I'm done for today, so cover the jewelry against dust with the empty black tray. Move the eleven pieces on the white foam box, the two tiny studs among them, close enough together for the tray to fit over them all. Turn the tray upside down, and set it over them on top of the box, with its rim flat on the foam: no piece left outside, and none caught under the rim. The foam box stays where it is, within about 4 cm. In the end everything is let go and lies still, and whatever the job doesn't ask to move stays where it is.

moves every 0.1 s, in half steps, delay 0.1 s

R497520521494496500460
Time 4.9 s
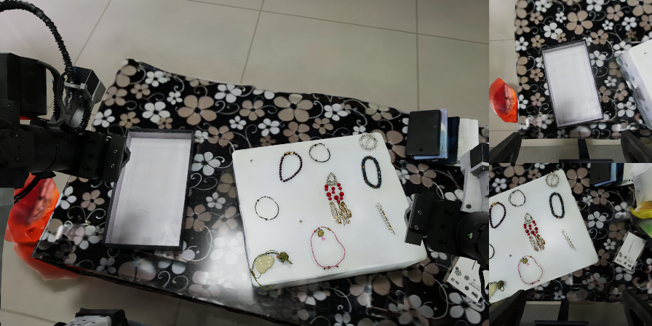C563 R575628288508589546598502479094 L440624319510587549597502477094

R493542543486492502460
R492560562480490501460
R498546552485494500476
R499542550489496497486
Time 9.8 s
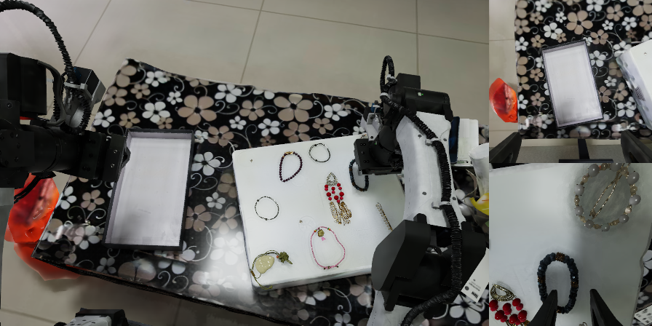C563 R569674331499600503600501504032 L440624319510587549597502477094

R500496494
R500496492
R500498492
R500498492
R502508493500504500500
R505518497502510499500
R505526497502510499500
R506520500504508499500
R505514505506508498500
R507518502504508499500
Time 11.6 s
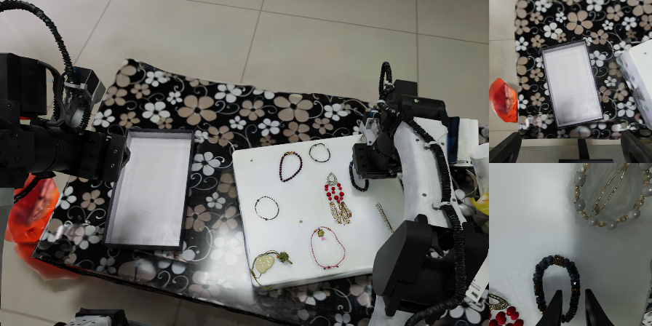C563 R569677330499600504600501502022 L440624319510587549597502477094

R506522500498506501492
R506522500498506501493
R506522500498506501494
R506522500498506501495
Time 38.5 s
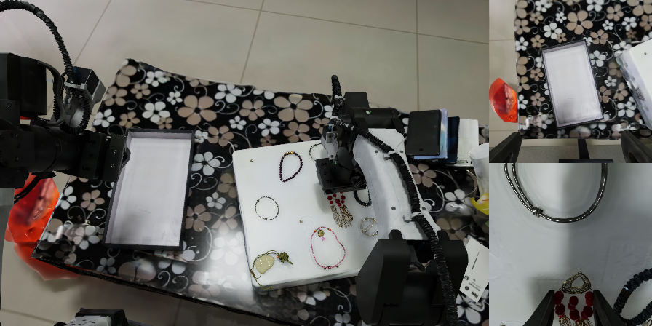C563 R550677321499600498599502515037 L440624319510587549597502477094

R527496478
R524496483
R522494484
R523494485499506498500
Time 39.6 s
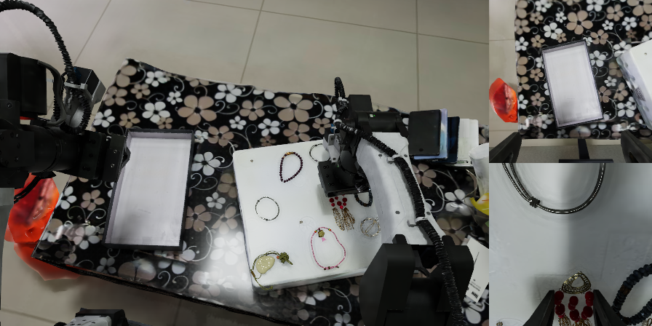C563 R550677320498600499599503515039 L440624319510587549597502477094

R522494488499504496506
R521496492
R513496494
R509496495
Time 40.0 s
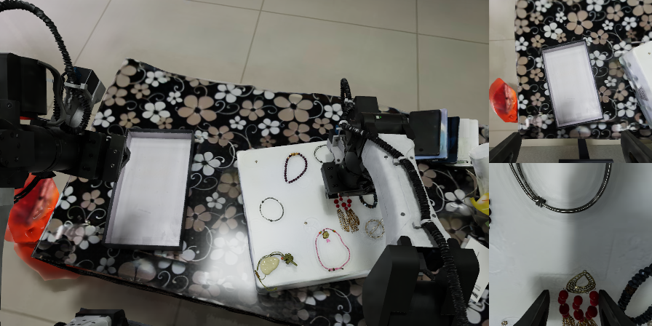C563 R552677319497600498599504514048 L440624319510587549597502477094

R507486496
R507476496
R507456496
R507434496
R492428525507506496495
R475438552512508497495
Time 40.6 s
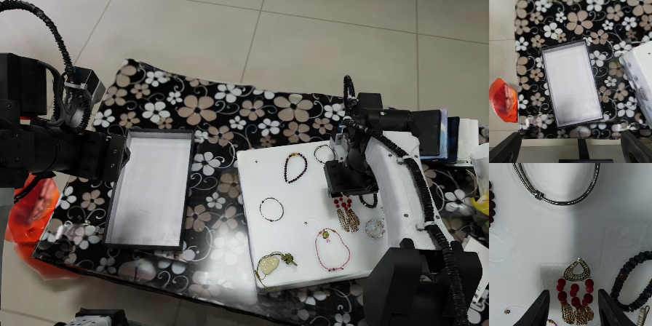C563 R553672319497600499599503513047 L440624319510587549597502477094

R461458564510512499492
R450486569506514500492
R440500570506514500492
R438500571509514502492
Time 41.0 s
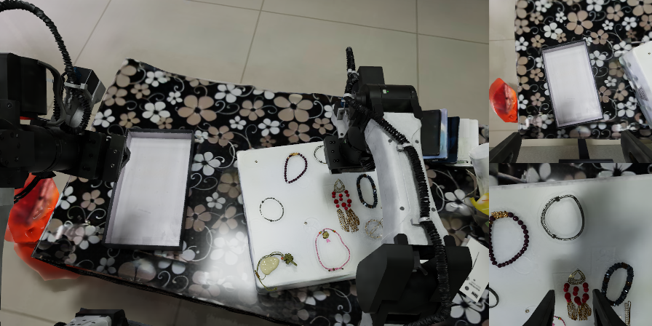C563 R550665329497600507600502508036 L440624319510587549597502477094

R442504570511514501492
R451508563511514501493
R454514554509514502500
R458514544508512500500
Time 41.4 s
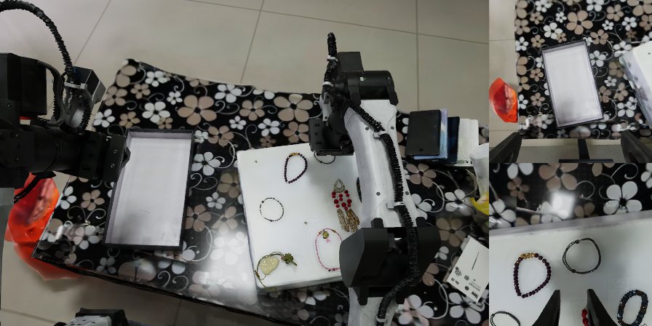C563 R544666340497599512600503502026 L440624319510587549597502477094

R462510537508510500500
R470512527506506500500
R477516521506504498500
R480520518506502498500
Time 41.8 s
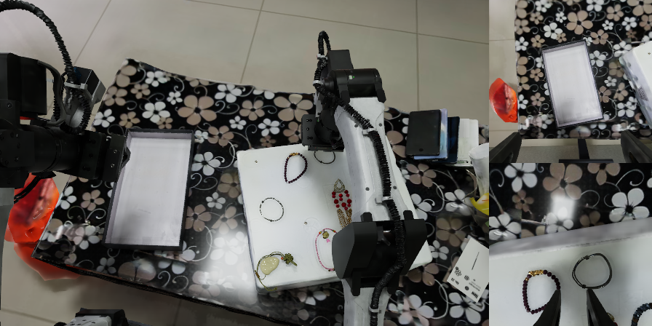C563 R541669343497599513600504498026 L440624319510587549597502477094

R479524516
R479514522510500497500
R481504528514500498500
R481498528516500498500
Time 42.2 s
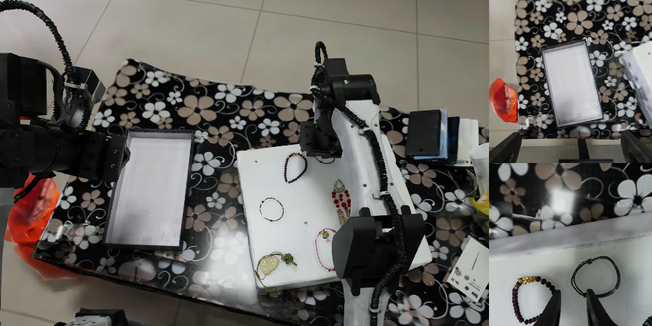C563 R541674341497600508600503497026 L440624319510587549597502477094

R480488526516500498500
R481478528516500500500
R480472526518500499500
R480472526518500499500
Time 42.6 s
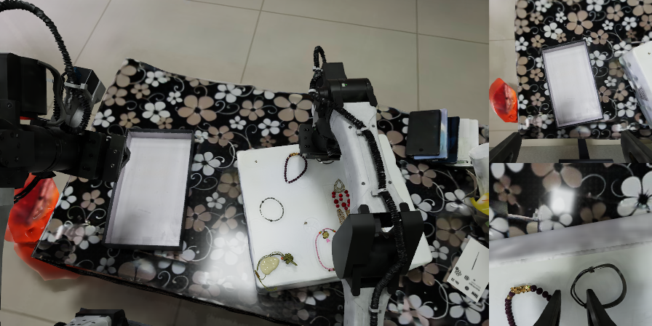C563 R541677341497600507600503497026 L440624319510587549597502477094

R480472526518500499500
R480472526516500498500
R480472526516500498500
R480472526516500500500
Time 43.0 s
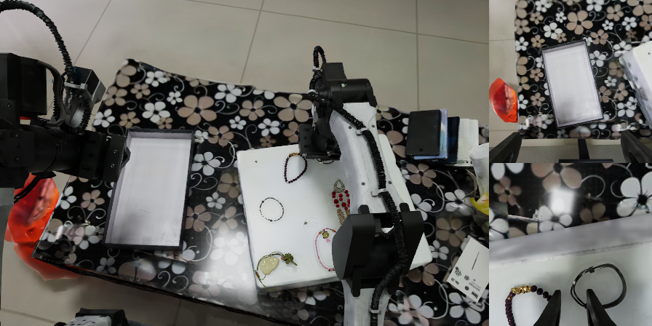C563 R541677342498600508600503497026 L440624319510587549597502477094

R482472526516498500500
R482474526515498500500
R482474524515498500500
R482474524515498500500
R482474524515498500500
R482474524515498500500
R482474524515498500500
R484476519513498501500
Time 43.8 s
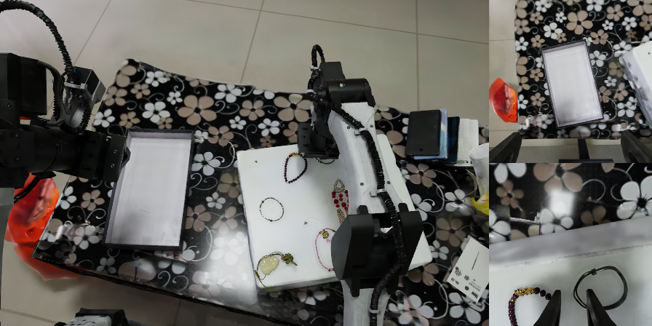C563 R540676343498599510600503497026 L440624319510587549597502477094

R493480512508500500500
R502486506
R503488503
R504492499
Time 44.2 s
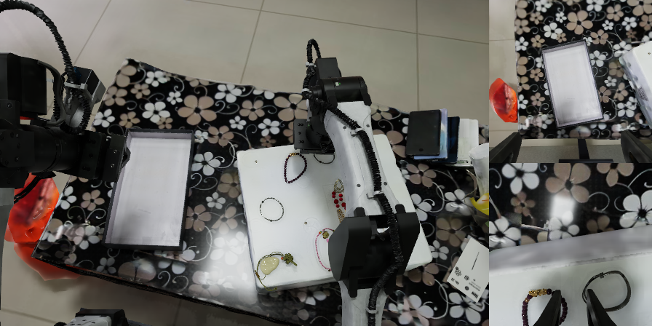C563 R538675345497599514600503498026 L440624319510587549597502477094

R505496497
R505496497
R503496497
R505496497
R505496497
R515498494
R526502489498500499500
R525508487
R520514488
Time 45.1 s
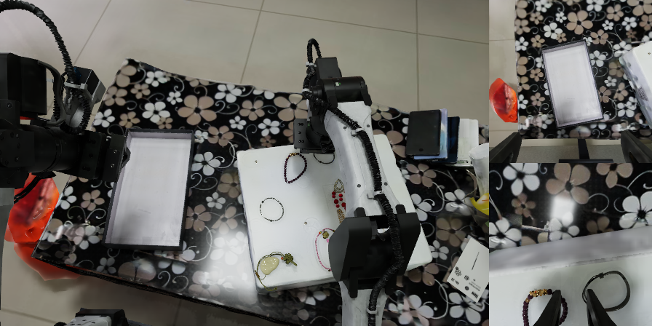C563 R538675345497599514600503498026 L440624319510587549597502477094

R519518493
R520522497
R519520495
R519522493
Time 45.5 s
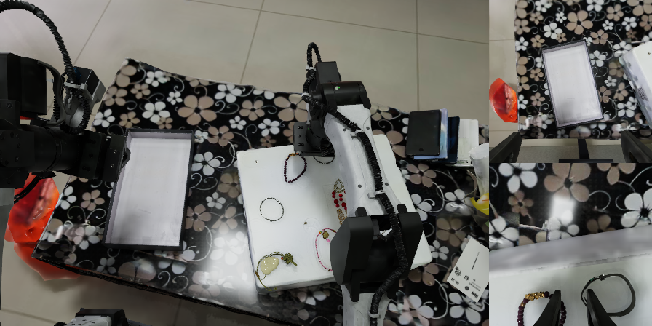C563 R538677344497599515600503498026 L440624319510587549597502477094

R519522493
R519524493493498498500
R519524493493498498495
R519524493493498498495
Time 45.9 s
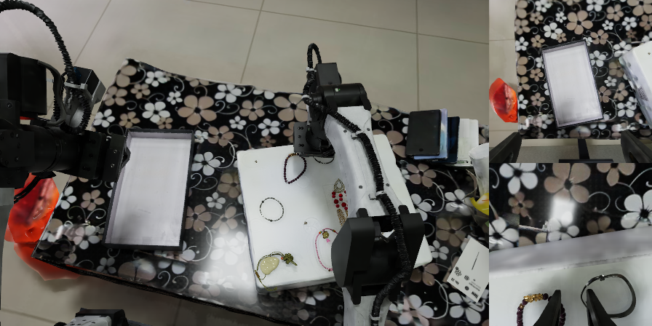C563 R539677344497599516600503498024 L440624319510587549597502477094

R516524491493498498492
R516524491494498500492
R516524491494498500492
R514524490492498500494
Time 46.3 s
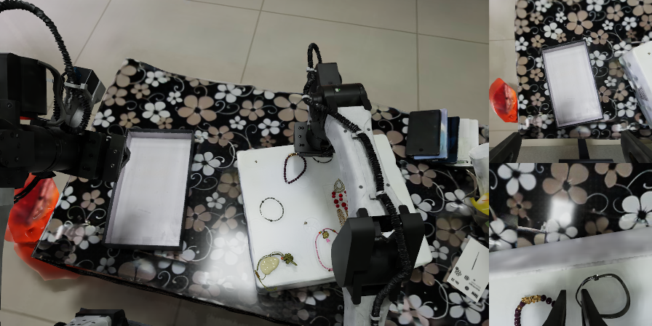C563 R539677345498599517600502498014 L440624319510587549597502477094

R512524491492498500495
R511524489492498500495
R509524489492498500495
R511524489492498500500
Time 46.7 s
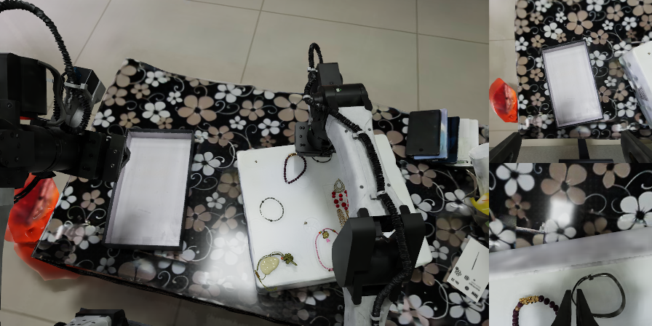C563 R539677345498599517600502498005 L440624319510587549597502477094

R511524489492498500500
R511526489492498500500
R511526489492498500500
R511526487490498501500
R511494487490498501506
R511460489492498500500
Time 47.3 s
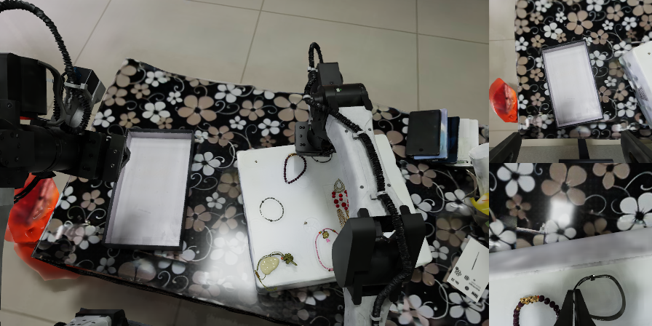C563 R539676345498598517600502498002 L440624319510587549597502477094

R504456462492498500500
R498480424485498500500
R499514403475498500500
R493506406485498500500
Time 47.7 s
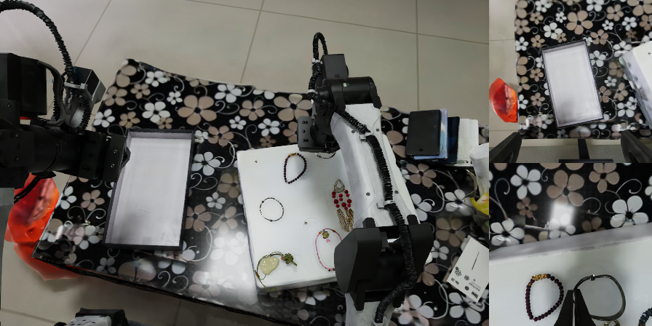C563 R540669341498598518600502498002 L440624319510587549597502477094

R485496415
R483498424
R485504444
R491516459
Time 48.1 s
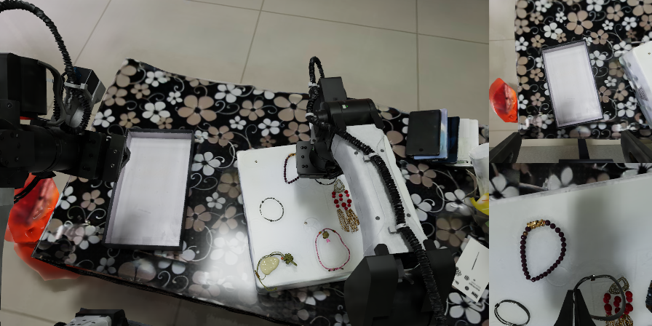C563 R538669327498599513600502500002 L440624319510587549597502477094

R493526460
R494524469
R493518475
R497512482
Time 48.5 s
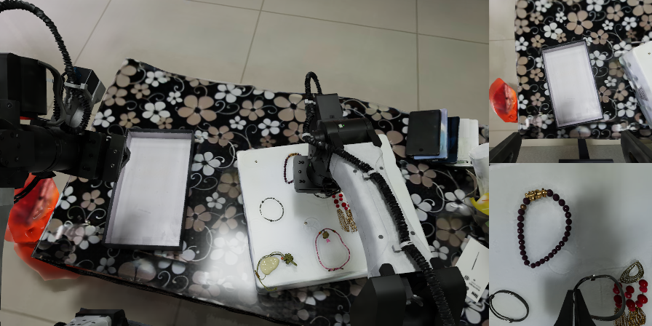C563 R536672321498599513600502500002 L440624319510587549597502477094

R501514487
R502518493
R502522493
R502524493
